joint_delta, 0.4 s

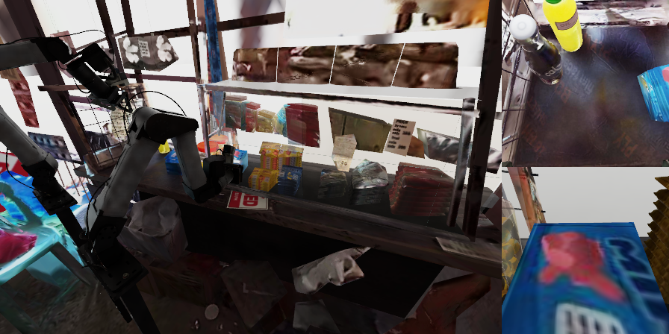R joints -11 129 44 77 -28 -3, 495 -243 59, 95 30 -12, 30 -95 0, 60. L joints -22 77 88 -72 -19 -32, 299 169 279, 54 14 -83, 25 -97 0, 91. Camera -56 -716 469, 71 50 -50, 58 -82 -1

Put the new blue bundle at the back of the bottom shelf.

R535539602383551490459 L500500500500500500501
